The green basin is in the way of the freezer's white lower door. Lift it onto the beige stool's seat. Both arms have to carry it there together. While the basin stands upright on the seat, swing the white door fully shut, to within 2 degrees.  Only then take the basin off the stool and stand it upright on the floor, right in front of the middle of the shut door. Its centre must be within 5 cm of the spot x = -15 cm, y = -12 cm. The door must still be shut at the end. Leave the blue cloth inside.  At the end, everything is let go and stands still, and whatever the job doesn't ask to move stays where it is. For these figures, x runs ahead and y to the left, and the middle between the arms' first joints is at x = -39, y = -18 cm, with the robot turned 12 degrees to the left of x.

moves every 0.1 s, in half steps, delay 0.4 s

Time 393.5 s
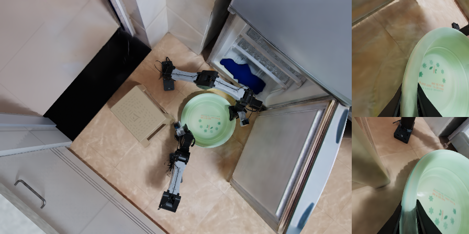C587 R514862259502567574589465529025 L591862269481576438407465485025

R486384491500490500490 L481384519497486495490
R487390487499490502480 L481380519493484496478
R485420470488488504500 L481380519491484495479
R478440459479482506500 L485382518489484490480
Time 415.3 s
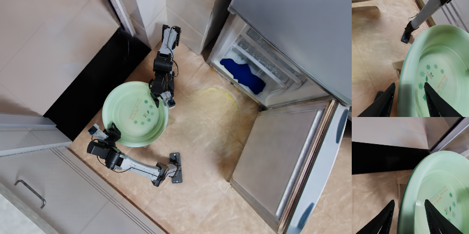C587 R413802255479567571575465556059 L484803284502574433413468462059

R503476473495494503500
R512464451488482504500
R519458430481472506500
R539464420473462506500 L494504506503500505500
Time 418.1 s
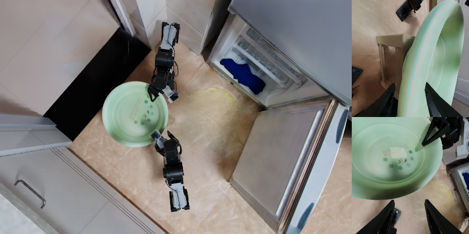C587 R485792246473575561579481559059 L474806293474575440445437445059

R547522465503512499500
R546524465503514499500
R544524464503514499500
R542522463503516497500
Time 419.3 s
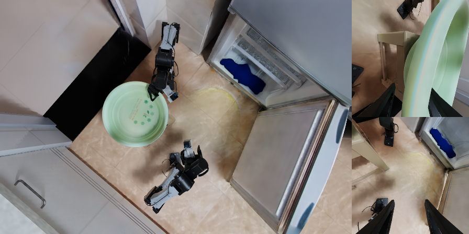C587 R526805229519577561595470508059 L474807294473576441445438444059

R539514465506518500500
R538512462508518501500
R537512464510518501500
R538514462512518502500
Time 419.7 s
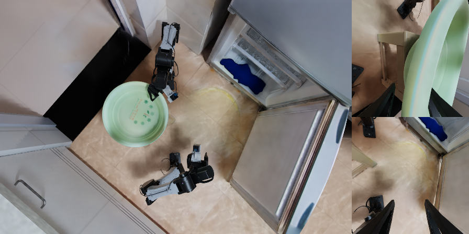C587 R535809222530578555595470491059 L474807294473576441445438444059

R538512462512516502500
R539510460514516503500
R539508458516514501500
R537506458518514502500
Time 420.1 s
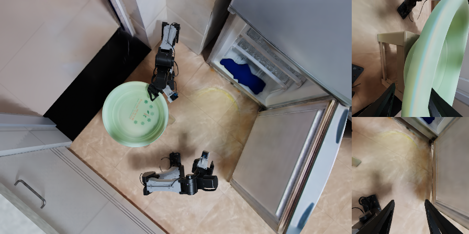C587 R544813212540579546591469473059 L474807294473576441445438444059

R535504457521512501500
R535502459523510499500
R535498459525510496500
R537494460527508494500
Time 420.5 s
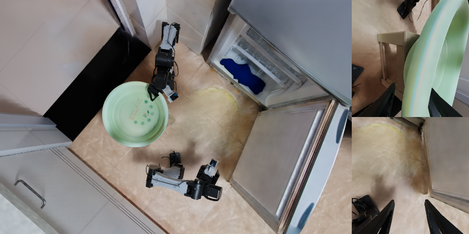C587 R553817200546580538585473454059 L474807294473576441445438444059

R539490460528506492500
R541486459531506489500
R544482458530506487500
R546480458533504484500
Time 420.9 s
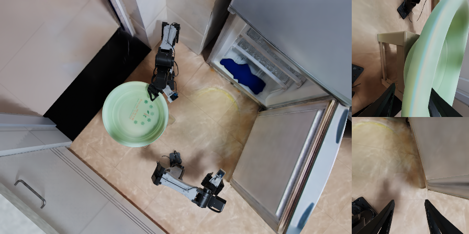C587 R560821187548580536578480441059 L474807294473576441445438444059

R547480459533504484500
R550482458535502482500
R552482458538502481500
R555484461539502479500
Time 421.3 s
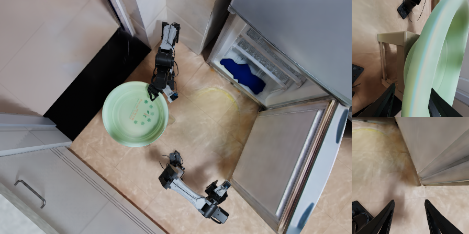C587 R566824176550577539572488432059 L474807294473576441445438444059

R556486464540502480500
R559488467541500478500
R564490466544502477500
R566494472544500477500
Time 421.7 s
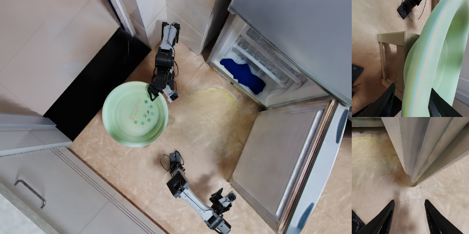C587 R574827164555571545567495426059 L474807294473576441445438444059

R568496474546502477500
R569500477546500477500
R570502479546502477500
R549488491537502479500
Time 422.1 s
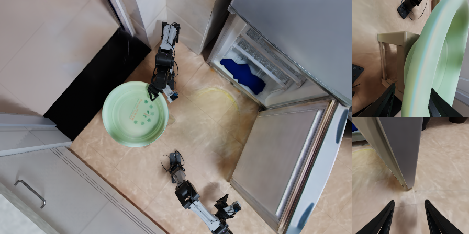C587 R583832155558561554565504424059 L474807294473576441445438444059

R544488500536502480500
R543484504534500482500
R548488501534500482500
R536488506530500485500
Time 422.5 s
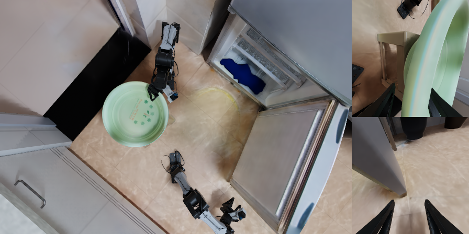C587 R593839148561549562565514425060 L474807294473576441445438444059

R530484512530500487500
R529478514525500487500
R530478512525500487500
R527482513525500489500
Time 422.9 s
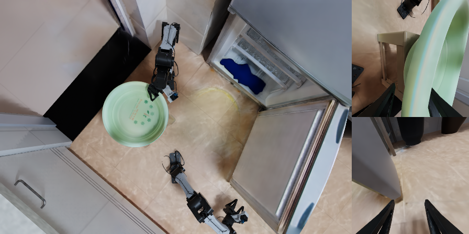C587 R598843146563541566565518426060 L474807294473576441445438444059

R523484512527500490500
R522482511525502489500
R522482511524502491500
R522480511524502491500
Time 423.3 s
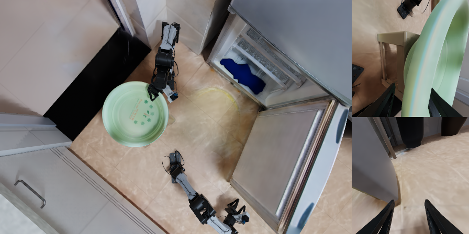C587 R601845146564536568566520428060 L474807294473576441445438444059

R519480513523500493500
R515478511521502494500
R509472511521502494500
R506470513521502494500
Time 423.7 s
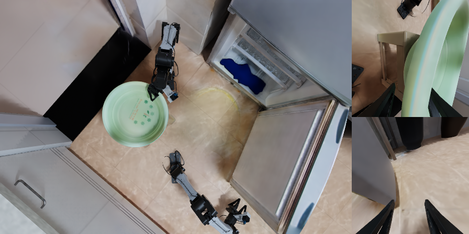C587 R603847145564533569566521428060 L474807294473576441445438444059

R506470515521502494500
R506470515520502496500
R504474512518502496500
R503480509514500496500
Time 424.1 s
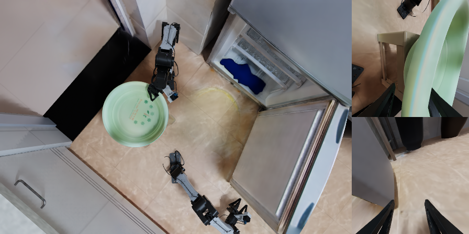C587 R605848145564531570567522429060 L474807294473576441445438444059

R503486505509500499500
R501494503
hold
hold
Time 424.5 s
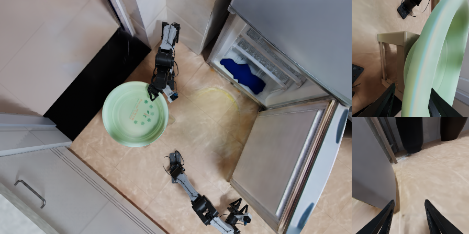C587 R605846146565526571567525430060 L474807294473576441445438444059

hold
hold
R506502513498496499460
R515502526498492499460
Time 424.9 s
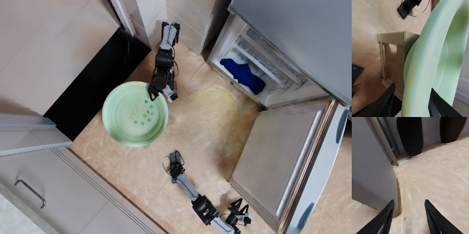C587 R606844147565523572567527431060 L474807294473576441445438444059

R527504547498486499460
R534504562498482499480
R534504570500480500492
R531504571499480502500
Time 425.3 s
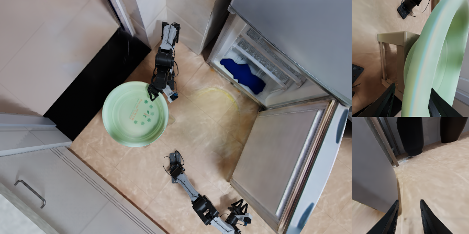C587 R606844148565523573567527431032 L474807294473576441445438444059

R511504567499482502500
R494502568501484503500
R473502550501492503500
R458500539
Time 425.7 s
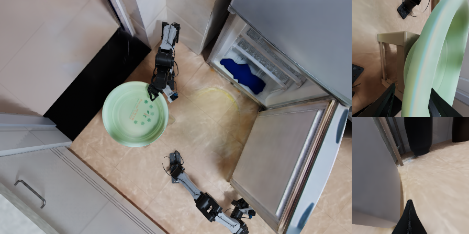C587 R611844159556523579575526439000 L474807294473576441445438444059

R449486525498500499500
R452470518495500496500
R445468520496502501500
R433476524500502506500
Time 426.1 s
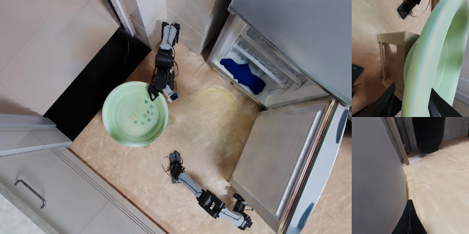C587 R611848170548523585579531447000 L474807294473576441445438444059

R420480530503504511500
R417480535503504511500
R413482539503504511500
R417484542501504511500
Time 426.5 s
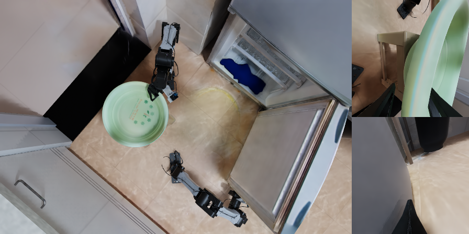C587 R605847173548523585578533447000 L474807294473576441445438444059

R418488542499502508500
R420492545497502508500
R422494546497502508500
R423496548496504507500
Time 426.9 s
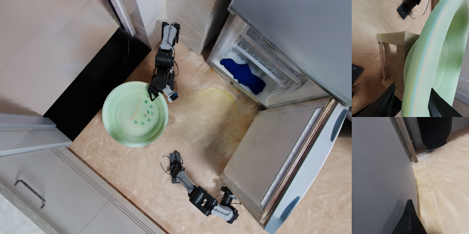C587 R591845180548522585574542447000 L474807294473576441445438444059

R424498551494502504500
R426500551494502504500
R430502552495500503500
R431504555495498503500
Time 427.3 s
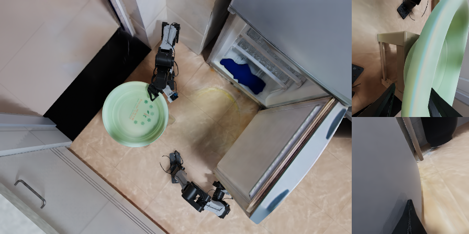C587 R579844188548521585572546448000 L474807294473576441445438444059

R434506560493494502500
R434506564492490499500
R435506567492486499500
R437508568492484499500
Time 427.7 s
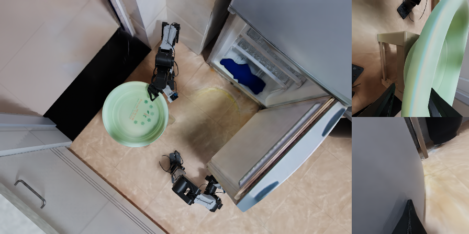C587 R568843196549522584571547447000 L474807294473576441445438444059

R439510568491478497500
R441510571491474497500
R443512570489466494500
R447512571489462494500
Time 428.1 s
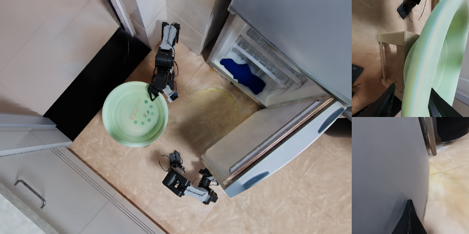C587 R558842206545523587575544450000 L474807294473576441445438444059

R452514568490460492500
R455516565489458490500
R461516561489458488500
R466516558490458486500
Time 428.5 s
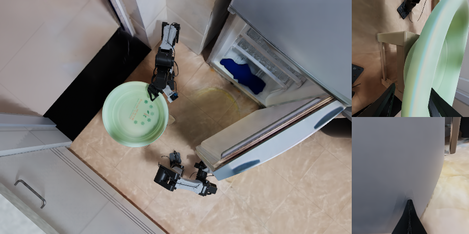C587 R549842218530524592584539463000 L474807294473576441445438444059

R472516560489458484500
R477514562489458482500
R485510565491460476500
R492506569492462472500
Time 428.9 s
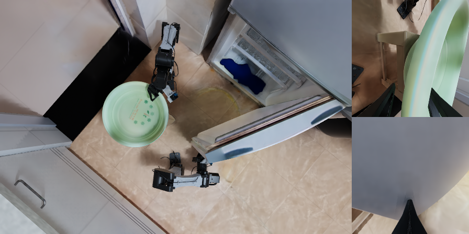C587 R542842229508525597592535483000 L474807294473576441445438444059

R494506574496464469500
R497504579498466468500
R503504581501472466500
R508502585504476463500
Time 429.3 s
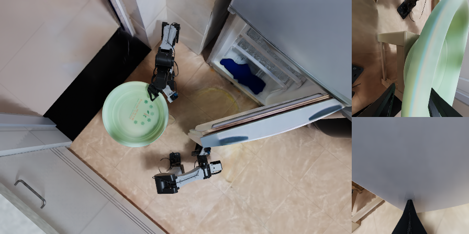C587 R534843241480527594595530511000 L474807294473576441445438444059

R513500589506482462500
R516498592509486461500
R521496596513492462500
R525492597515496463500
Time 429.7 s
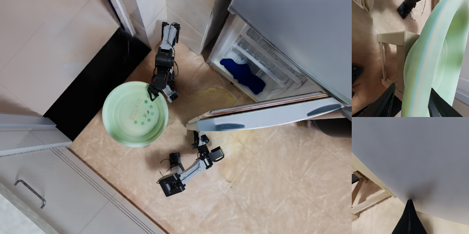C587 R528844253461530587592522533000 L474807294473576441445438444059

R530488601517502461500
R533484604519506462500
R536482607523512461500
R540480608525516464500
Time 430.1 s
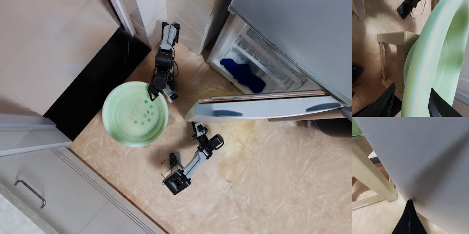C587 R525846265452533582588512547000 L474807294473576441445438444059

R544476609527522465500
R547470611528526465500
R553466613532530466500
R555462613534534469500
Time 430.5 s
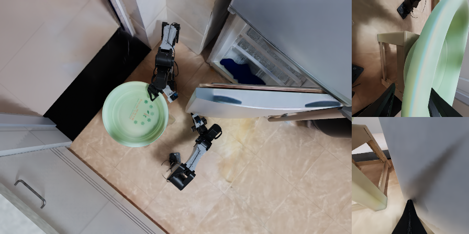C587 R524848279452535581586500551000 L474807294473576441445438444059

R559460613535538472500
R562454611536542474500
R566450611538546475500
R569446609539550477500
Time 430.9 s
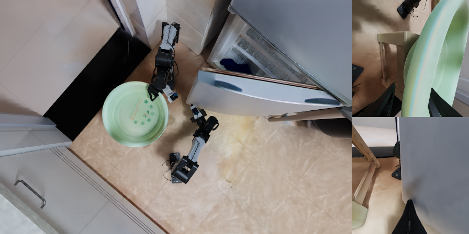C587 R525850291457534584587490548000 L474807294473576441445438444059

R572444606540554480500
R575442603541556484500
R581438599540560486500
R584436596540562488500
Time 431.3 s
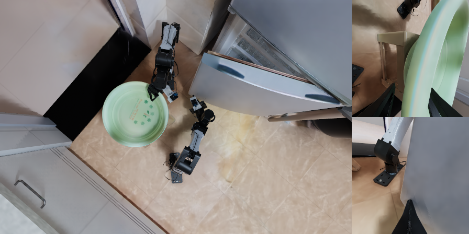C587 R528853307471531591590478537000 L474807294473576441445438444059

R588434590539566490500
R589434582539568492500
R577436553534556492500
R575436542532554494500
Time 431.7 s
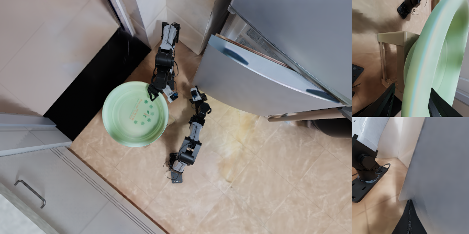C587 R533854323489524596593470518000 L474807294473576441445438444059

R570438536529552495500
R566438541529550495500
R556440527527542496500
R556444516524536497500
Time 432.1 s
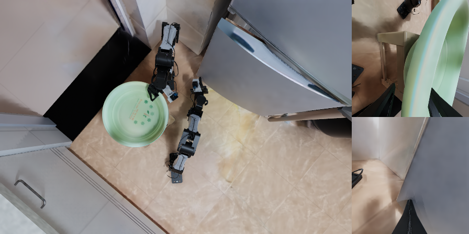C587 R539854335511518598594465496000 L474807294473576441445438444059

R551450511522532499500
R548454514522530499500
R547456511520530498500
R546456509519528500500
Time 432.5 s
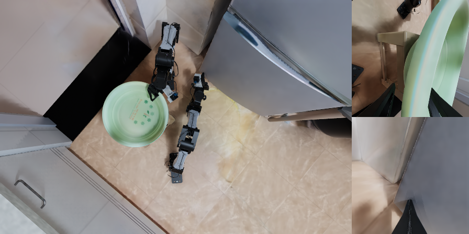C587 R543853342525513596591463481000 L474807294473576441445438444059

R544456508519526500500
R544456508519526500500
R542456506519524500500
R538456500519522500500
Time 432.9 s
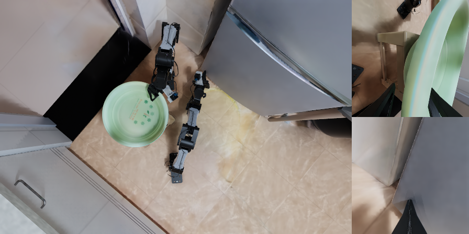C587 R546852345532512594589462475000 L474807294473576441445438444059

R535456495519520500500
R532458494519518500500
R530458493519518500500
R530458493519518500500
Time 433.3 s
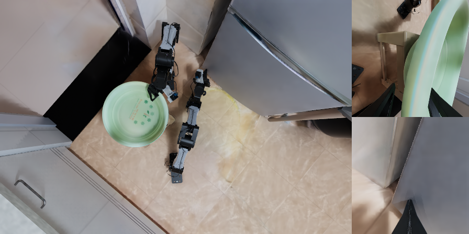C587 R548852347535512593588462471000 L474807294473576441445438444059

R527460494518516497500
R520462496518512497500
R515466499514508496500
R511470497511504497500
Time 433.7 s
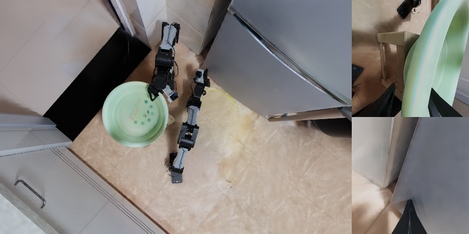C587 R548852348538512592587463469000 L474807294473576441445438444059

R511470497511504497500
R511470499511502497500
R508470484509504497540 L501500498500500500460
R504468468509504497540 L500500500500500500460
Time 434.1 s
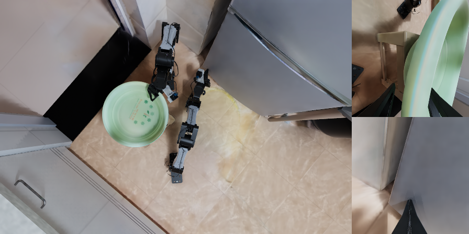C587 R549851347542509590586464464000 L474807294473576441445438444059

R524464441505510497540 L500500500500500500460
R552458414500516500522 L503504505503500497478
R556450407496516501515 L504506506504502495480
R553446410495514503505 L504506506504502495480
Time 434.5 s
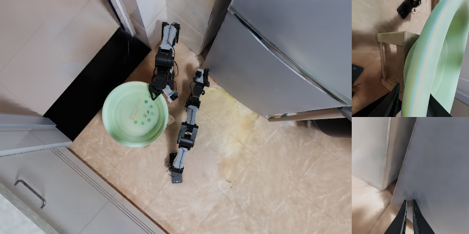C587 R547851348540509591587464465026 L473807294472576441445437445031

R540462417490510505500 L504506506504502495480
R533484420485506508500 L504506506
R533504420480506510500 L503506505
R534514418477506511500 L503506505
